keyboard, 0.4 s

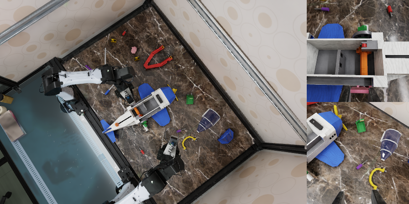R 92 1073 -45, 29 72 64, 94 -10 -32, 33. L -121 1190 193, 41 72 -56, -84 6 -53, 21. Camera 1346, 0 99 15, 100 0 0

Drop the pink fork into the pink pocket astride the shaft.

R> d9 f10 s55 k4 e19 j7 L> f1 x21
